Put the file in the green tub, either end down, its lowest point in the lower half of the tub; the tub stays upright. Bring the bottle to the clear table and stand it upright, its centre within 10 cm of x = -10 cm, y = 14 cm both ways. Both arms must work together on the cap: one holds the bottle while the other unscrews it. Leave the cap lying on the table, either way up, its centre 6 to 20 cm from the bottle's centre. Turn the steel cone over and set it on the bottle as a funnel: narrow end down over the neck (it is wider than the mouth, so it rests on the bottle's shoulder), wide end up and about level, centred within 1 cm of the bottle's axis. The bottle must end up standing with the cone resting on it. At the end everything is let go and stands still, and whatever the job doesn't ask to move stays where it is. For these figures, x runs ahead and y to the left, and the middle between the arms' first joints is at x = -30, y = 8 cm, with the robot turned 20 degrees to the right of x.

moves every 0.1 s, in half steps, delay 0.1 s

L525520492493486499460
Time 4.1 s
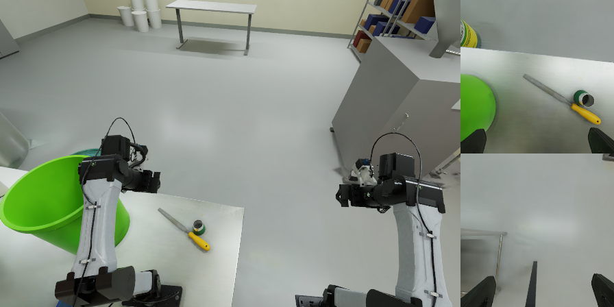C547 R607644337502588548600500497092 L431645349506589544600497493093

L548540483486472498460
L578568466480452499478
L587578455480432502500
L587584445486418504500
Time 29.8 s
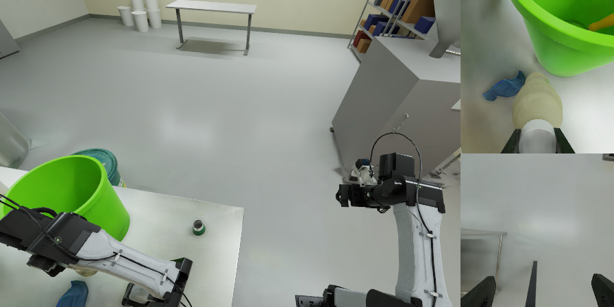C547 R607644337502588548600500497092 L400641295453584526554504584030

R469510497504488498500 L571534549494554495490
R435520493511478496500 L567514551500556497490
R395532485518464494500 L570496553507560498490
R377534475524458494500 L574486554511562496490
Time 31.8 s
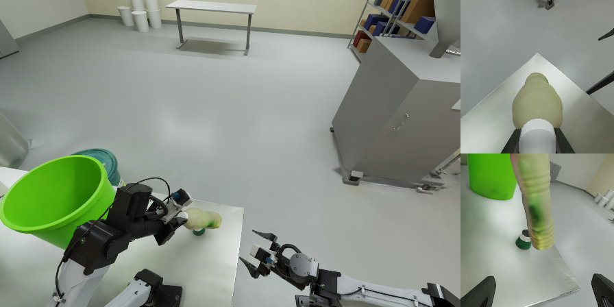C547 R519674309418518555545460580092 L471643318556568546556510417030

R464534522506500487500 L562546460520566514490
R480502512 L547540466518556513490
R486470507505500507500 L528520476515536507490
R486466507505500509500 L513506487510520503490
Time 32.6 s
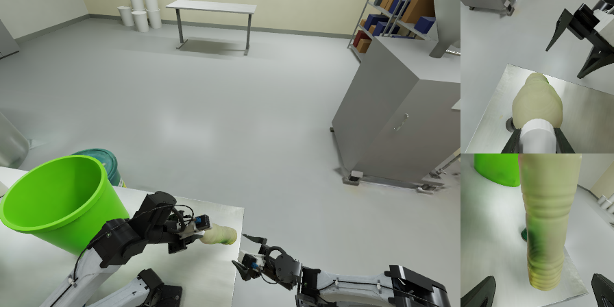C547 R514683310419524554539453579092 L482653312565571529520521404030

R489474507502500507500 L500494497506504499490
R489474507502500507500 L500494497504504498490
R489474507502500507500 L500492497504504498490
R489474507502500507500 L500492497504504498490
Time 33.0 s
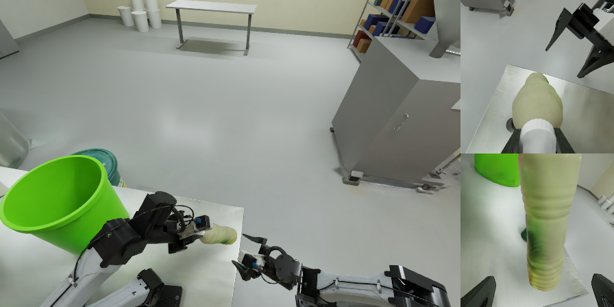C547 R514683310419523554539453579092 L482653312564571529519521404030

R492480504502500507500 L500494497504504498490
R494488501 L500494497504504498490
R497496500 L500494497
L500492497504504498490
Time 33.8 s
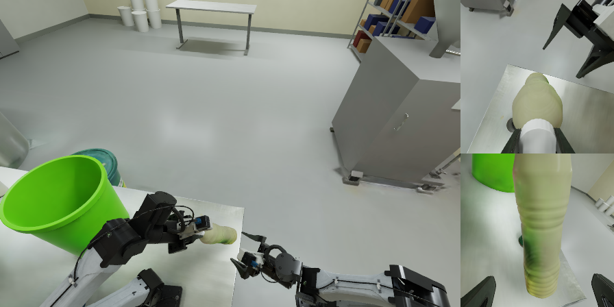C547 R513681311418521554540453579092 L482653312564571529519522404030

L500494497
L501494496
L501492496
L501494496
L500492497
L500494497
L501492496
R476506516 L501492496
R453512534 L501492496
R435526547 L500492497
R429530550 L500492497
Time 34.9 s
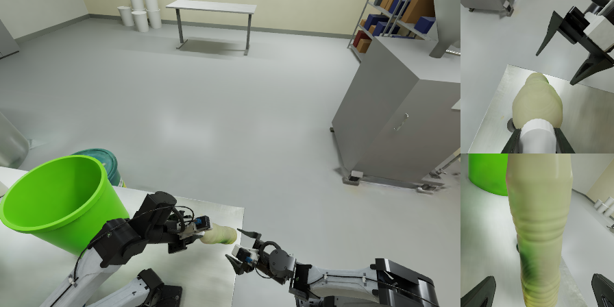C547 R507681315418519555542454578092 L482653312564571529518522404030

R437526544 L500494497
R447522539 L501494496
R469512521500498497460 L501494496
R488510508500498497460 L501492496
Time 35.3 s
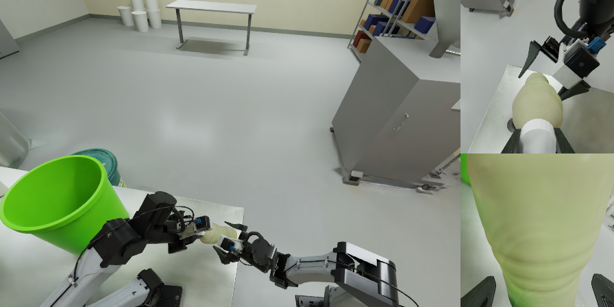C547 R496684323419520555541454578082 L482653312564571529518522404030

R500506500500498497460 L500494497
R500504500500498497460 L500494497
R500504500500498497460 L501494496
R500504500501498498460 L501494496
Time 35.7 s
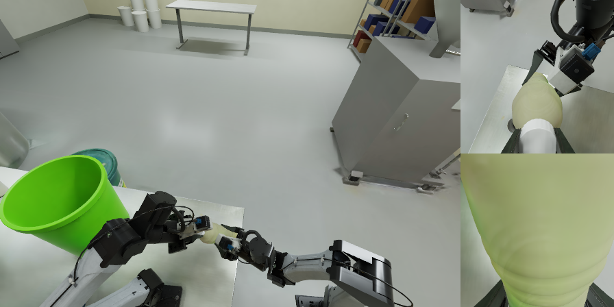C547 R495685323418520554541454579064 L482653312565571529518522404030

R500504500 L501494496494486492490
R500504500 L500494497487470487490
R500506500 L498494499474442478490
R502506501 L497494500462422471490
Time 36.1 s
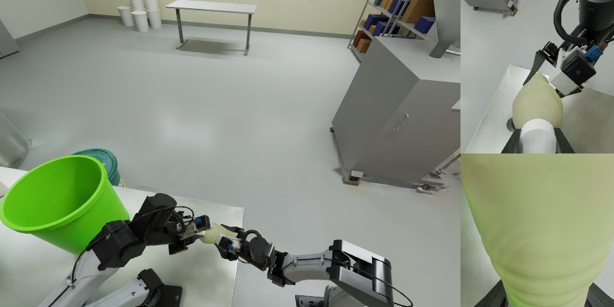C547 R495684323418520553540454579064 L482653312564570532525521405030

R503506503 L496496505454408464490
R503506503 L494496508451400462490
R503506503 L494498508450396460490
R505508504 L492498509451394459490
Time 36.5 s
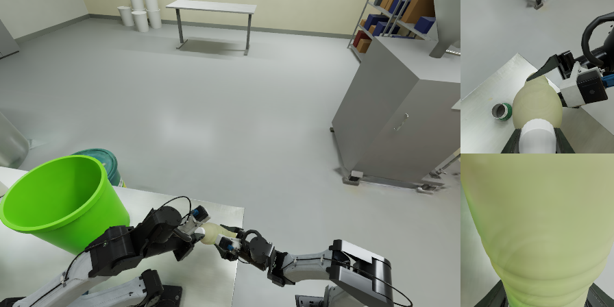C547 R495684323417519552539454580064 L482652311558569544561500421030

R505506504 L494496510451392459490
R505502504 L495490512452392457490
R505498504 L497486510455392454490
R505498504 L497484510456392453490
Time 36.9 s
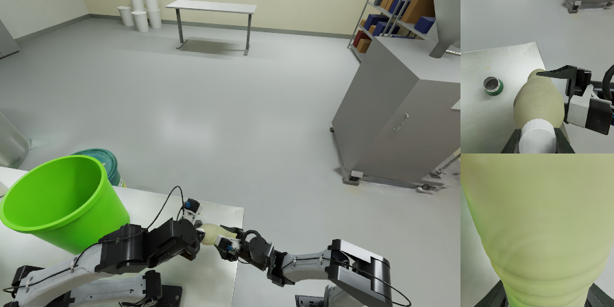C547 R495686323417521552538454580064 L481654311543573553589476462030

R503498503 L496484507459394453490
R503496503 L498484506459394453490
R503496503 L499486504465406458490
R502494501 L501486506471418463490
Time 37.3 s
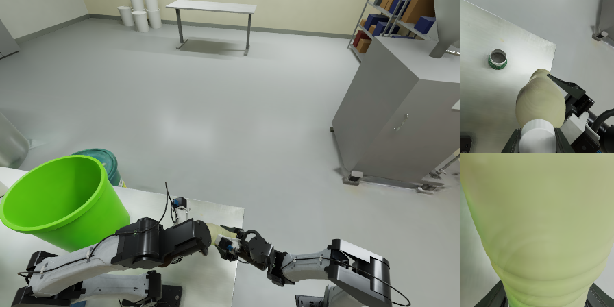C547 R495686323418521552539454580064 L481654311528579554590458516030

R503494500 L497480500482444472490
R503494500 L494474498491466479490
R503494500 L492466494496482486490
R503494500 L491462492499490489490
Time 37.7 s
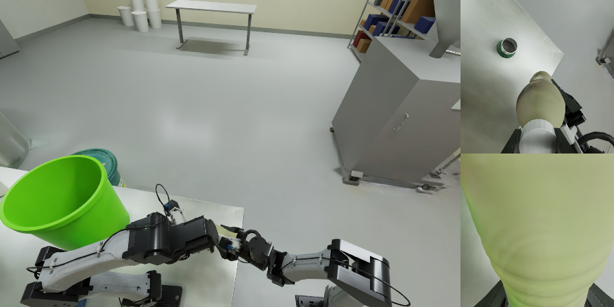C547 R495686323418521553539454580064 L480653311520582553578453543030

R503496500 L494466495501494490490
R503496500 L496474499501496493490
R504496501 L496482502
R503496503 L496482502
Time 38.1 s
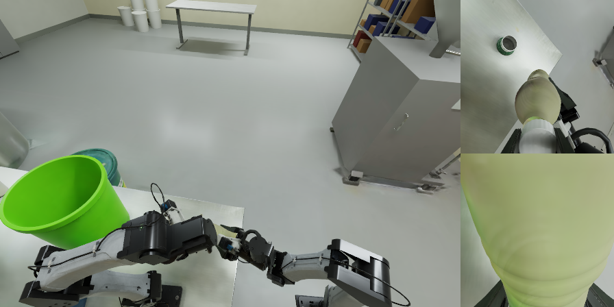C547 R495686323418521553539454580064 L480651310522582553575452545030

R503496503 L496484502
R504496501 L496484502
R503496500 L495484503
R503496500 L495484503
R503496500 L495484503
R503496503 L495484503
R503496503 L495484503
R503496503 L496486502
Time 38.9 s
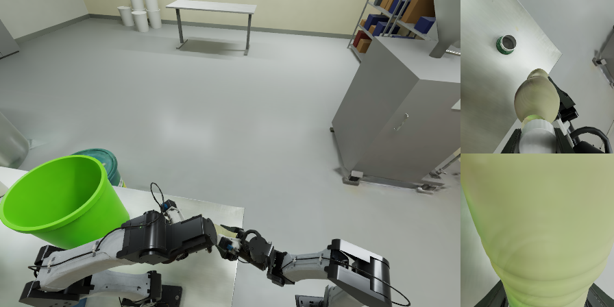C547 R495686323418521553539454580064 L480650310522582552575451545030

R504496501 L496492502
R504496501 L497496503
R504496501 L497496503
R503496503 L496496502
R503496503 L497496503
R504496501 L497496503
R503496500 L497496503
R503496500 L497496503
R503496503 L497496503
R503496503 L497496503
R503496503 L497496503
R503496500 L497496503
R503496500 L497496503
R503496500 L497498503
R503496503
R503496503
R503506497495496503490 L471494504499500504490
R502516491491490508490 L444488505495500509490
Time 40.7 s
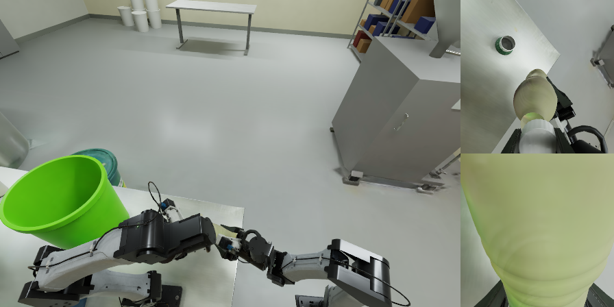C547 R495686323418521553539454579064 L480649310522582553574451545030

R494518476483480514490 L419520516488504514490
R488532464474474512490 L411556522482512519490
R486546452467468509490 L420604521477524530490
R484544447465464510490 L442632519472536534490
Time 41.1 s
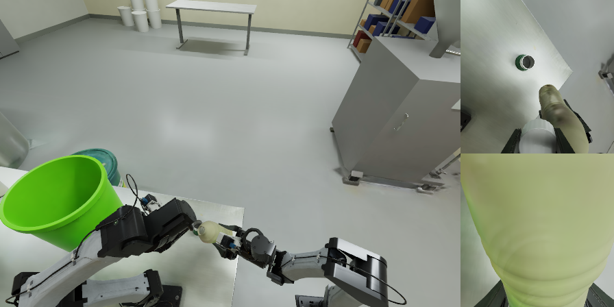C547 R493682322412513546539461583064 L464651315513585552572456554030

R485542446464464512490 L462646518470542532490
R487544444463462510490 L470650517468544528490
R485544443463462510490 L479650516472546524490
R485542443463462510490 L480652517474544522490
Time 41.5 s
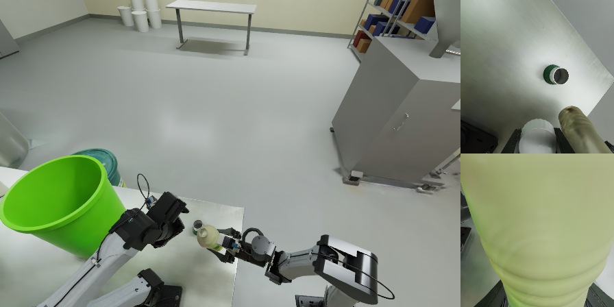C547 R488682316405506530528475593064 L455673322503591540582474552030

R487544444462462508490 L488654514477544525490
R487542447464464509490 L494656513478542526490
R489546457469470506490 L501652506483536527490
R493554465473476501490 L500644500485530527490
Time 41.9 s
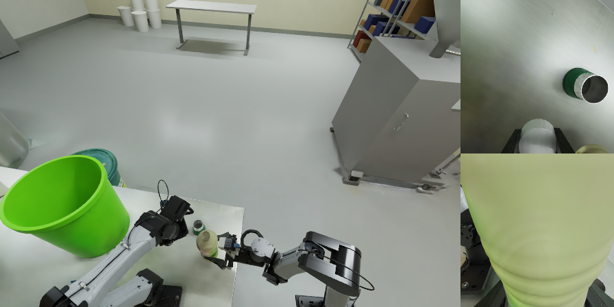C547 R485684309401500514514490598064 L454697328499595532592488538030

R496552476481484497490 L494612492490520521490
R497548485487488497490 L490586484491514514490
R499536489491492495490 L490562484495508509490
R499528492492494494490 L493554484495506506490
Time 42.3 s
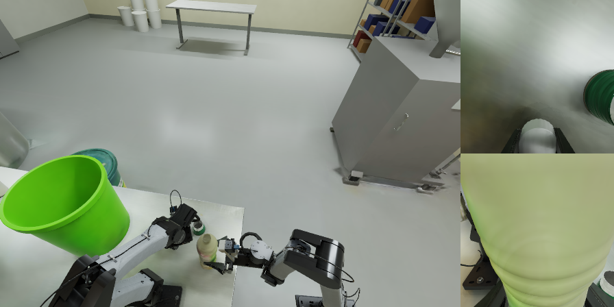C547 R485689307400499508508497600064 L454713329494595530595497531030

R501518493495494496490 L493538481493506505490
R499518494495494496490 L493526481495506503490
R499518494495496496490 L494518485495506503490
R501518496495496496490 L496518486496504502490
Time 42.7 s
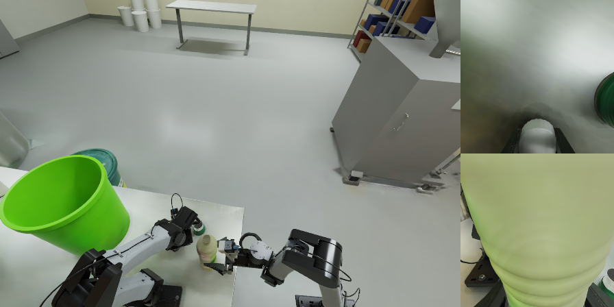C547 R485690306400499507507498600064 L454717329493595529595498530030

R501518496495496496490 L496516486496504502490
R501518496495496496490 L496516486496504502490
R501518496495496496490 L496518486496504502490
R501518496495496496490 L496518486496504502490
R500514497495498496490 L496518486496504502490
R501508498 L494518485495504503490
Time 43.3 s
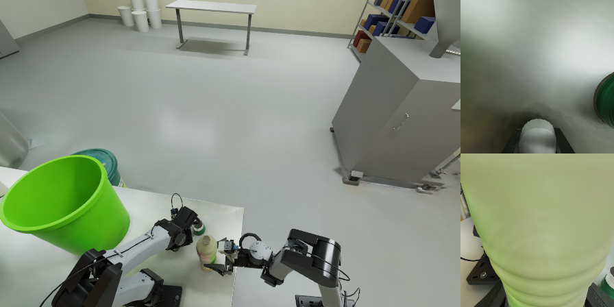C547 R485691306400500506506499600064 L454717329493595530595498530030

R500504500 L494518485495504503490
R500504500 L496514486496504502490
R500504500 L496510489
R500504500 L498510490
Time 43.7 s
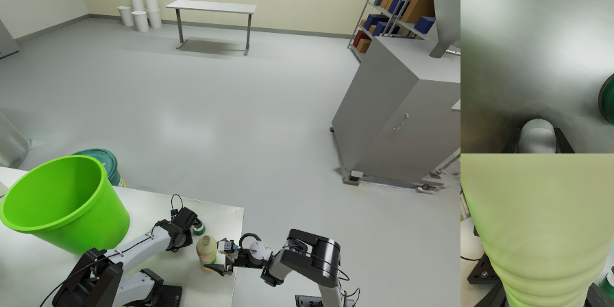C547 R485691306400500506506499600064 L453718328492595529595499530030

R500504500 L499508492
R502504501 L499508492
R502504501 L499508492
R500504500 L498508490
R500504500 L499508492
R500504500 L499506494
R500504500 L499506494
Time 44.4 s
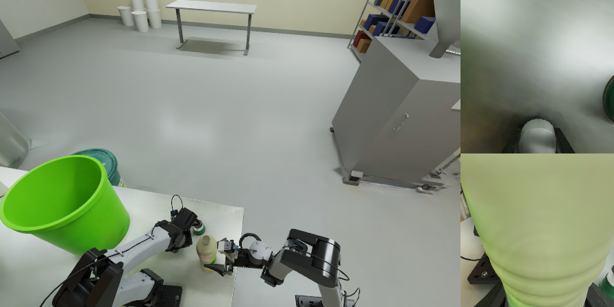C547 R485691306400500506506499600064 L453718328492596528596499529030

R500504500 L499506494
L499506494
L501504496
L499504494
L501504496
L501504496
L501504496
L501504496
R500500500500500500529 L501502496500502500516
R500500500500500500529 L501502498500502500516
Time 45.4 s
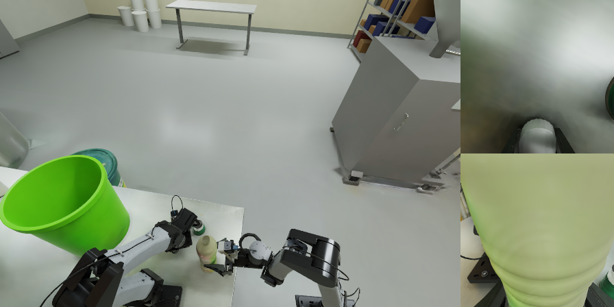C547 R485692306400501506506500600066 L453718327492596528596500529030

R500500500500500500523 L501502498500502500514
hold
hold
hold
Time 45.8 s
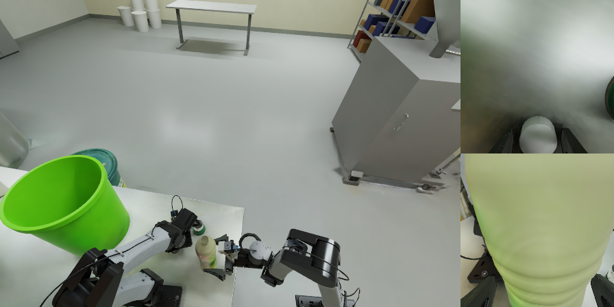C547 R485692306400501506506500600091 L453718327492596528596500529044

R533496499 L497472487494504501500
R564492496501500496500 L492442478490506502500
R602466494494500498500 L492430457475518502500
R617426488491500505500 L498430446463528498500
R587388492466502516500 L532426493467528493531
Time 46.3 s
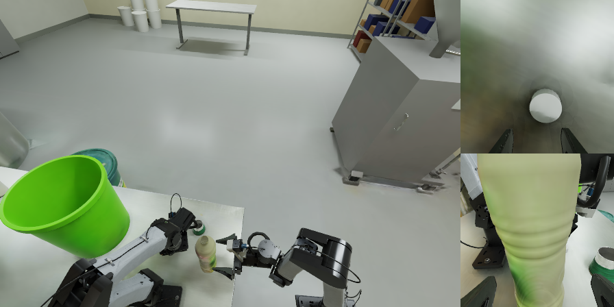C547 R495691307400504508508502600091 L449712319487598515597509523044

R554376495444504521500 L569414552479524485531
R526374501425508524500 L593410601493516481515
R513376506415512523500 L595418605495512481500
R506366515414516525500 L594432602493512481500
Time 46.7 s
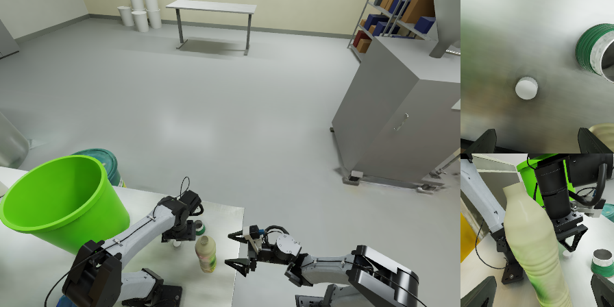C547 R504674306401502511511531595091 L458700326491600504599508511074

R503354521414520527500 L597442602490516481500
R507350516414522527500 L572496570490512484500
R510352513414524527500 L543546536495508488500
R517350511414526527500 L520544507494504492500
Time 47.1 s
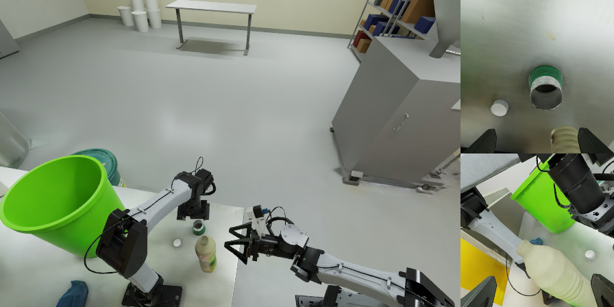C547 R504655308402503519516570569091 L470695342498600501600502504074

R521350510416528526500 L508526491493502496500
R528352507416530526500 L506510492493500496500
R530352504417532527500 L505506494
R536356501419534529500 L505506494
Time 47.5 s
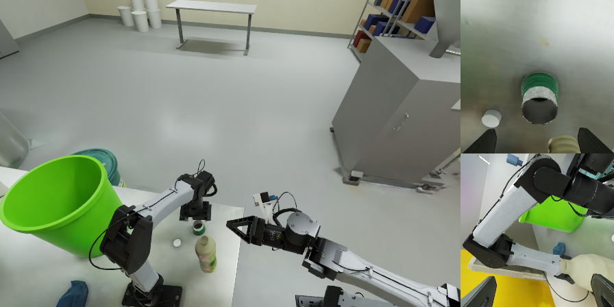C547 R505635309405511529519594528091 L471699342499600500600501503074

R540358499420534530500 L504506495
R537378500433532527500 L504506495
R528400500444528526500 L504506495
R516444503465520517500 L504506495
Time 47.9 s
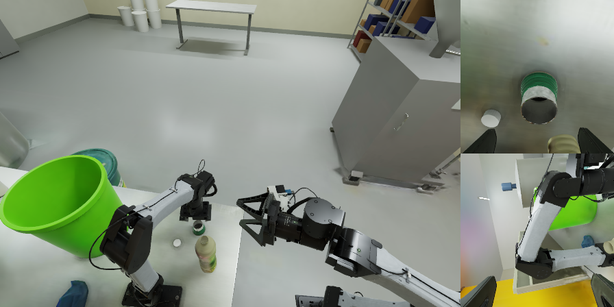C547 R510615308409516538511598487091 L471699342499600499600501503074

R509474505480512512500 L504506495
R505488504492508506500 L503504497
R504490501497506503500
R507490501
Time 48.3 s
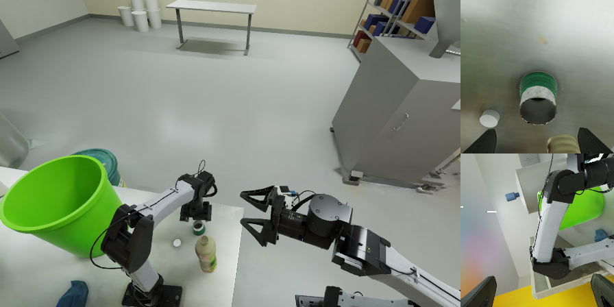C547 R511611308410516541505596474091 L471699342500600498600500503074

R507486498
R507486498
R505486497
R505486497
R505486497
R505486497
R505486497
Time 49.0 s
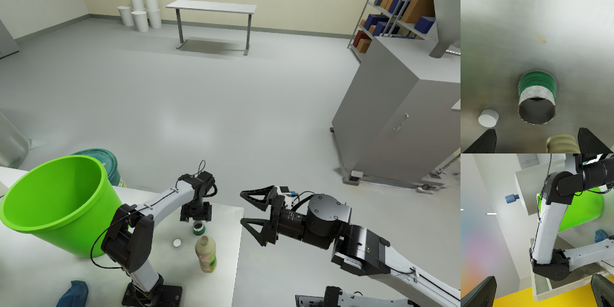C547 R511611309411517542505596473091 L472700342500600498600500503074

R507488498
R506490499
R504492498
R505492497
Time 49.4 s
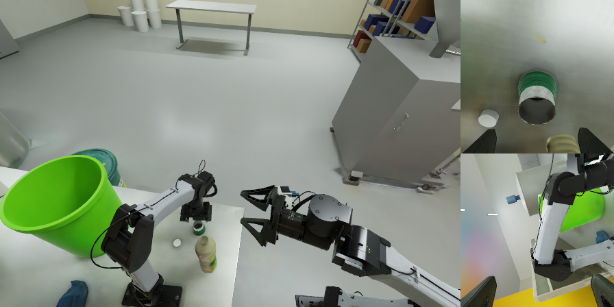C547 R511610309411516543505596473091 L472700342500600498600500503074

R505494497
R505492497
R505494497
R505492497
R505494497
R505494497
R504494498
R505494497
R505494497
R504494498 L501518498
R504494498 L499536494
R505494497 L496556486
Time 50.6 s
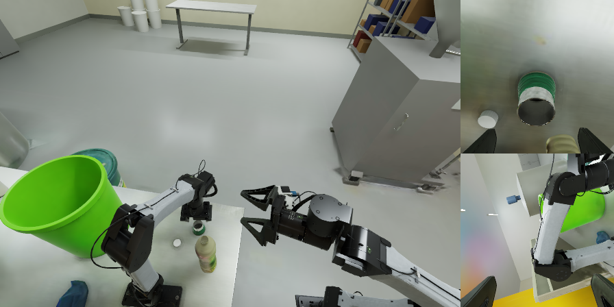C547 R511610309411516543505596473091 L472700343501600499600499503074

R504494495 L491570474
R504494498 L492564475
R505494497 L492556475
R504494498 L495536481496500502460
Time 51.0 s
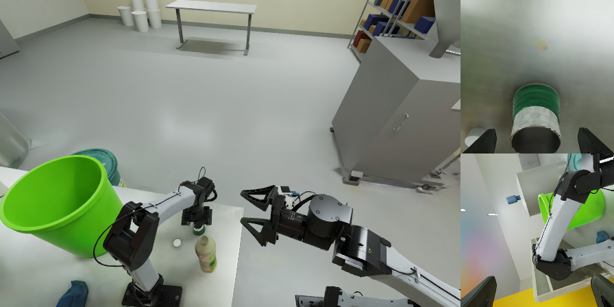C547 R511610309411516543505596473091 L472709342501600499600499503074

R504494498 L495522481497500503460
R504494498 L497512485497500503460
R504494498 L497512485499500502460
R504494498 L499512486497500500460
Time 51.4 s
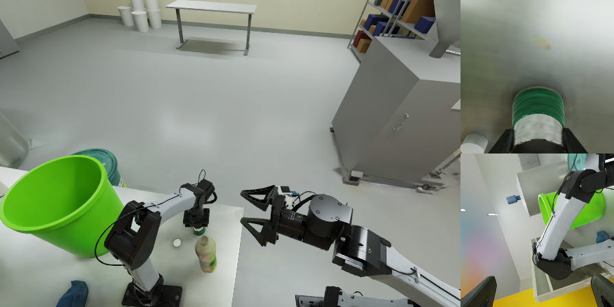C547 R511610309411516543505596473091 L471711341501600499600499503044

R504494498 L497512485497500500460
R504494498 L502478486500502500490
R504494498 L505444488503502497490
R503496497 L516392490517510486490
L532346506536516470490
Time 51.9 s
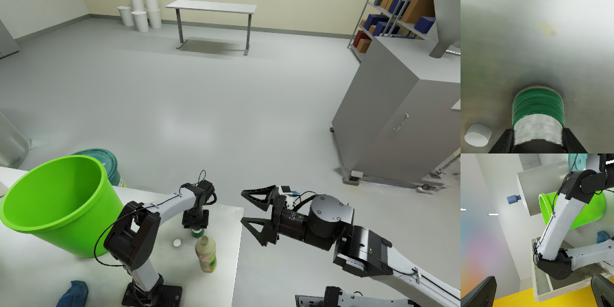C547 R512610308411516543504596474091 L470708338500600496600501502044

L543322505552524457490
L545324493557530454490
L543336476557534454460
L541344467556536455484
